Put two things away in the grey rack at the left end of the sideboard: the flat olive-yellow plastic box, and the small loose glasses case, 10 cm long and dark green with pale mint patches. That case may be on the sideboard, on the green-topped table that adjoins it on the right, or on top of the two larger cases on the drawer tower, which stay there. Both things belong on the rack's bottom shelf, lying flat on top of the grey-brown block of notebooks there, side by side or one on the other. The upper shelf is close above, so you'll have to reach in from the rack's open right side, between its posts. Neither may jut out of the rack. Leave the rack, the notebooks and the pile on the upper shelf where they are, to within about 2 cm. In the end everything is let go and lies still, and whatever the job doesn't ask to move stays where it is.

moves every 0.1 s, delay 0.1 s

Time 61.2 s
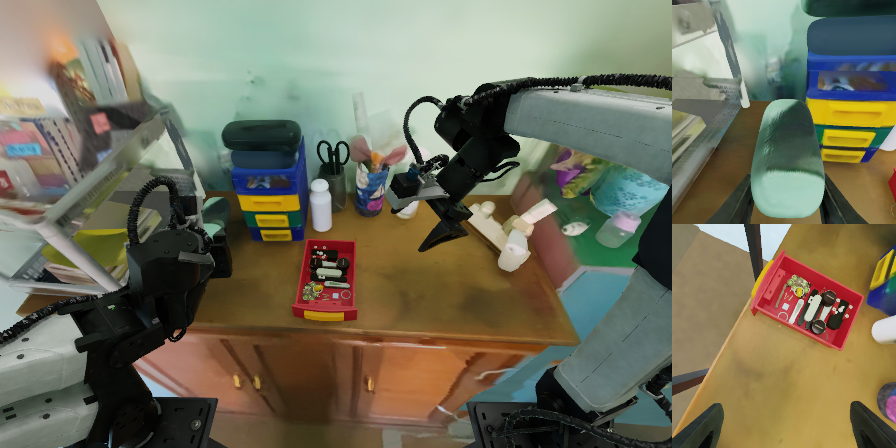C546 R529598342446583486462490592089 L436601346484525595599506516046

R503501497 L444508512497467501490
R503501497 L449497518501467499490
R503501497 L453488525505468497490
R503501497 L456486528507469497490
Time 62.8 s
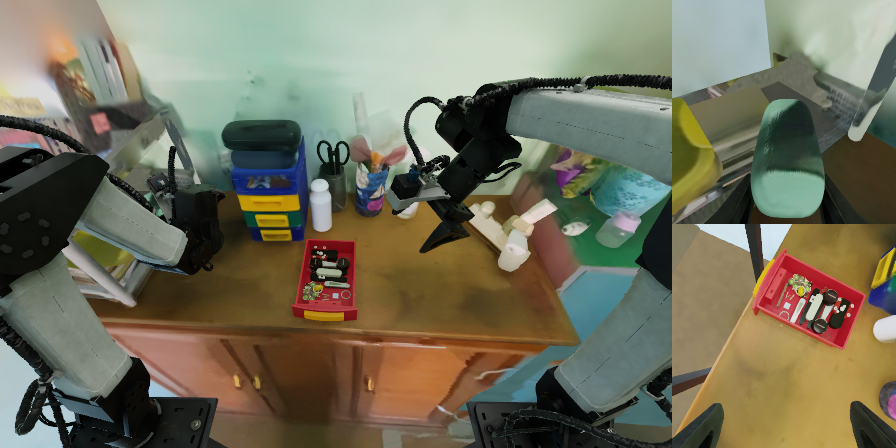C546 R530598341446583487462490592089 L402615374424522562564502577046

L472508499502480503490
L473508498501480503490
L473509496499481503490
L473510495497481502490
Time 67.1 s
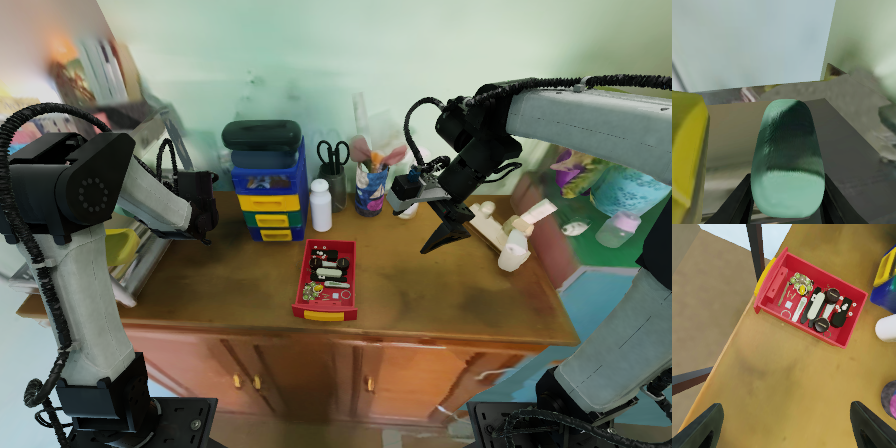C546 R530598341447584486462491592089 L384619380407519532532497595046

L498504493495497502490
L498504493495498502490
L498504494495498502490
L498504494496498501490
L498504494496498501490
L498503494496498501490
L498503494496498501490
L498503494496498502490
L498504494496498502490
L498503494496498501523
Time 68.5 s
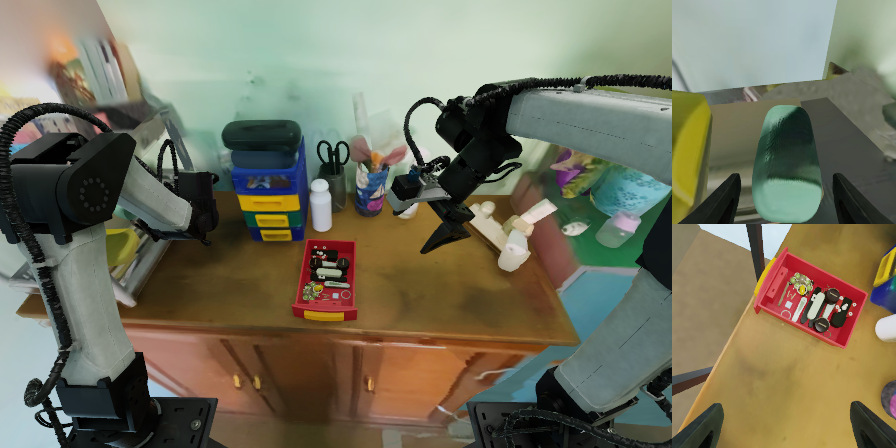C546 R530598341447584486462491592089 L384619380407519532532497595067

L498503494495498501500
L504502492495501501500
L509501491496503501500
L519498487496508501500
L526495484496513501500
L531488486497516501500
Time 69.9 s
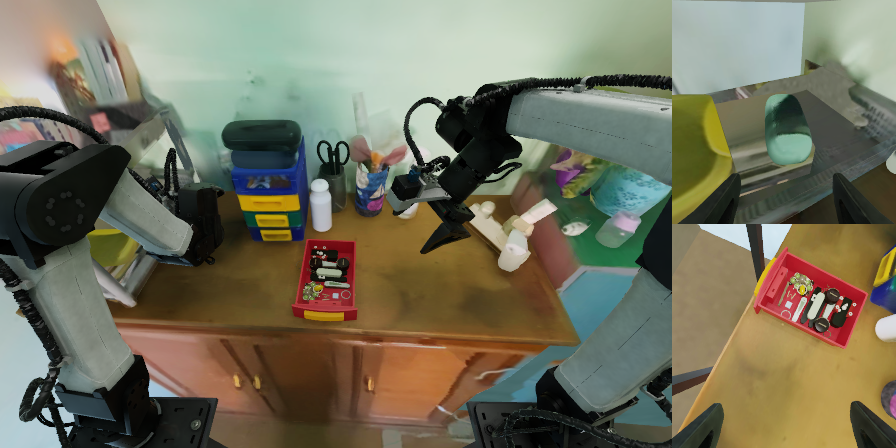C546 R530598341447584486462491592089 L395616372415518549550500587067

L515494495498509500500
L514495496498509500500
L511497496498507500500
L509498497498506500500
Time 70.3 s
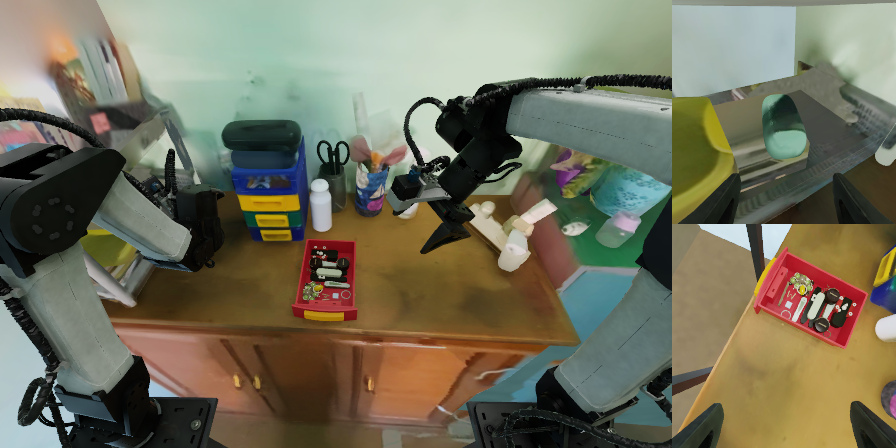C546 R530598341447584486462491592089 L397614371417518553554500584067

L508499498498505499500
L508499498498505499500
L508499497498505499500
L508500497498504500500
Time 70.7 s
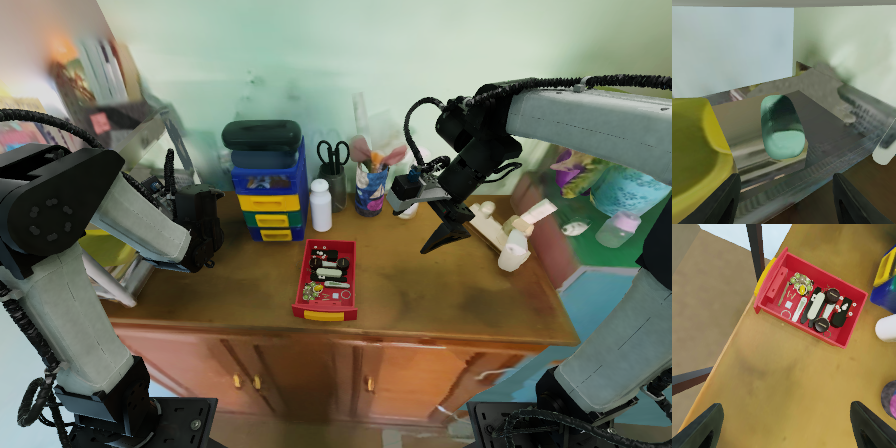C546 R530598341447584486462491592089 L397614371417518554554500584067

L507500497497504500500
L507501497497504500500
L507501497497504500500
L507501497497504500500
L507501497497504500500
L507500497497504500500
L505501497497503500500
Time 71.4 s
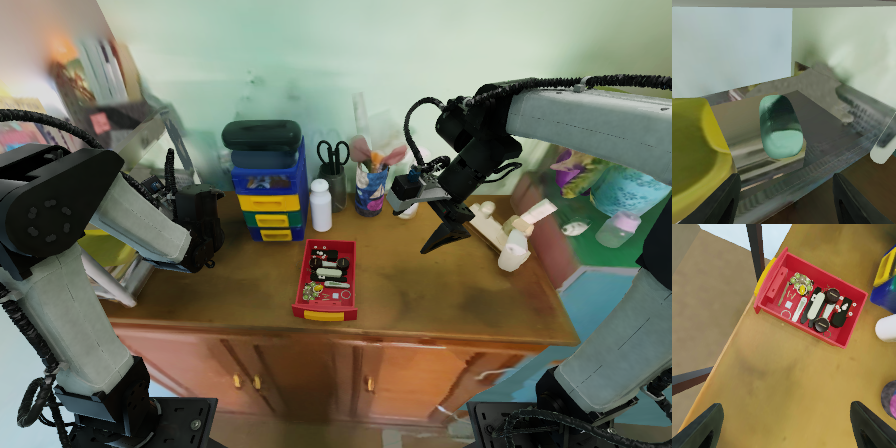C546 R530598341447584486462491592089 L398614371418518555556499583067

L503501498497502500500
L502503498497502500500
L502503498497502500500
L502503497497502500500
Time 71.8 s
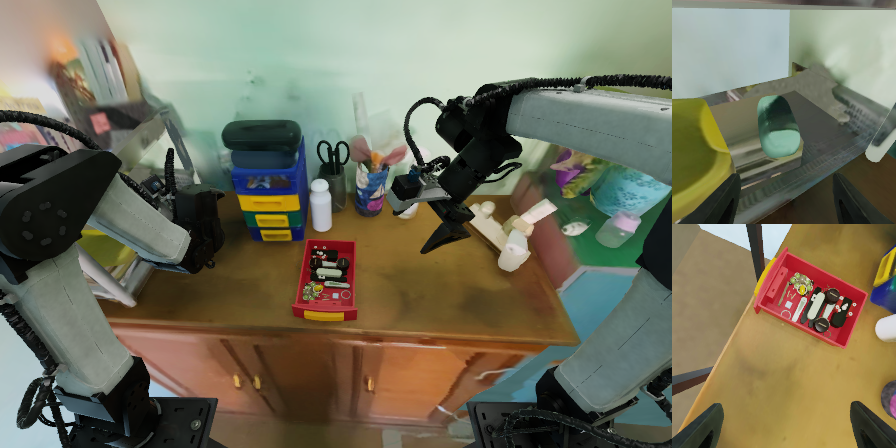C546 R530598341447584486462491592089 L399613371419518556556499583067

L502503497497502500500
L502503497497501500500
L502503498497501500500
L502502498497501500500
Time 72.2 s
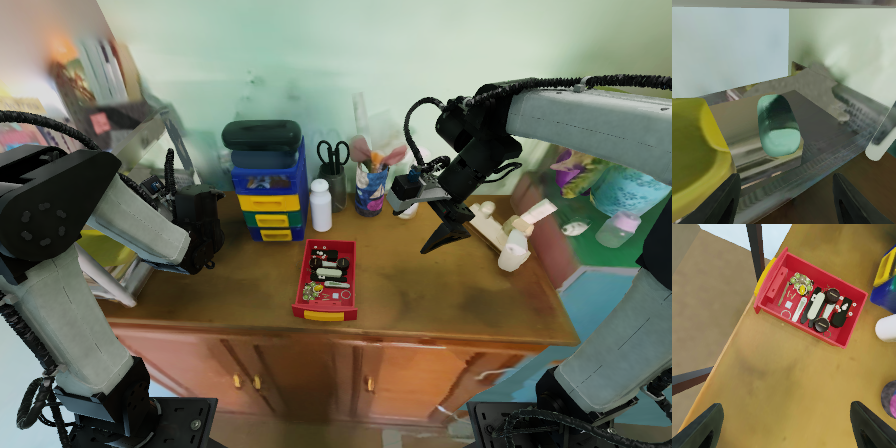C546 R530598341447584486462491592089 L399613371419518556556499583067

L501502498
L501502498
L501502498
L502502498
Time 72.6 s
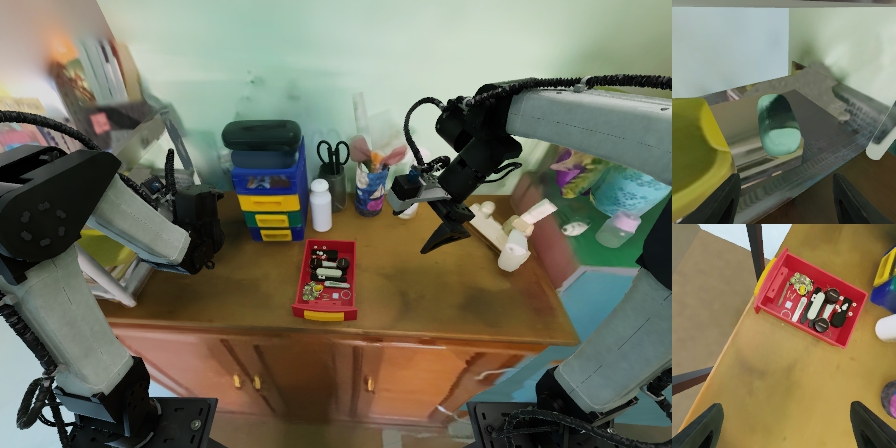C546 R530598341447584486462491592089 L399614371419518556556499583067

L502502498
L501502498
L501502498
L502502499
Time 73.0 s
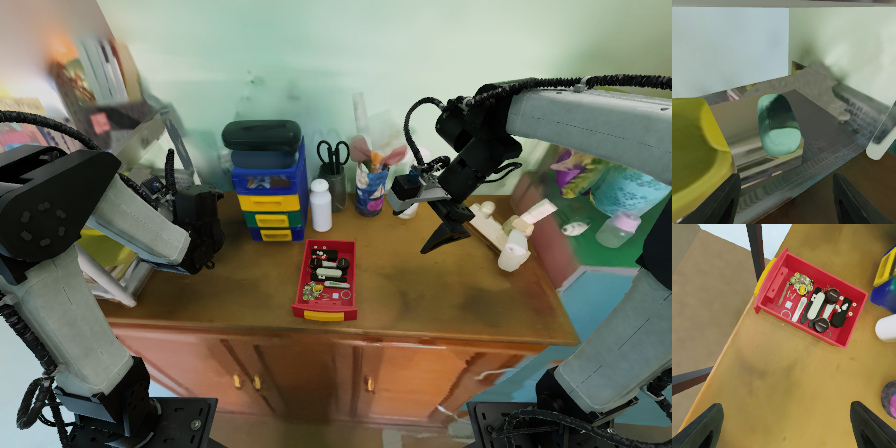C546 R530598341447584486462491592089 L399614371419518556556500583067

L502502498
L501502498
L501502499
L501502498
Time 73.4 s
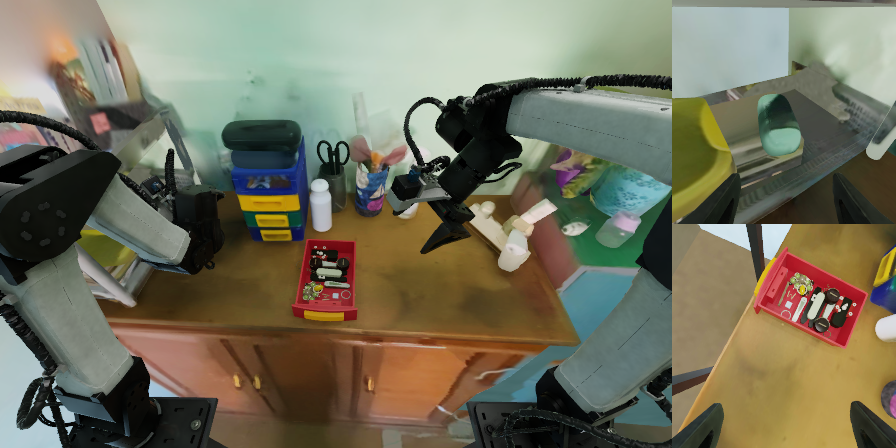C546 R530598341447584486462491592089 L399614371419518556556500583067

L502502498
L502502498
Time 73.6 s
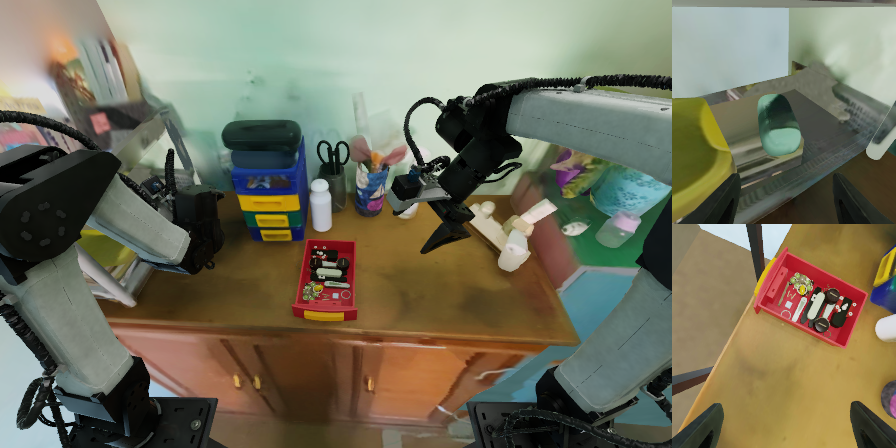C546 R530598341447584486462491592089 L399614371419518556556500583067

done
